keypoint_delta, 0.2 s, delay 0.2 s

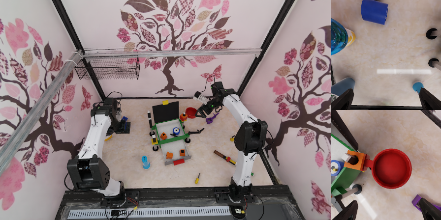R 222 710 584, -46 85 24, 60 10 79, 93. L -267 693 419, -2 98 20, 100 1 3, 94. Camera 888, -1 77 64, 100 1 0

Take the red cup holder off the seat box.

R492514512496499497495494509 L500500500500500500500500500
